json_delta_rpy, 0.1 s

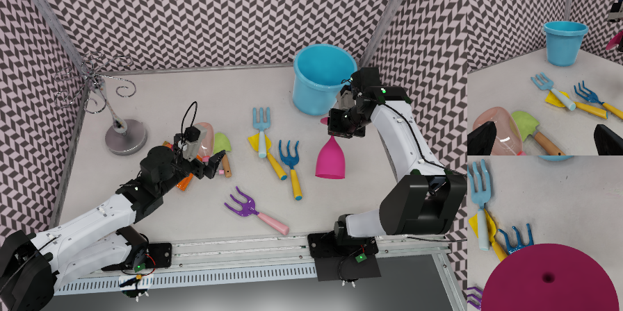R 296 -294 169, 30 15 -94, -14 -97 -20, 8. L 253 72 205, 71 -66 -23, -68 -74 1, 92. Camera -154 23 874, 48 -2 -88, -6 -100 -1

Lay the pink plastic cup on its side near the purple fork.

{"right": {"position": {"x": -1.3, "y": -6.3, "z": -8.8}, "rotation": {"roll": -0.6, "pitch": 1.4, "yaw": -1.0}, "grip": 0.00}, "left": {"grip": 1.00}}
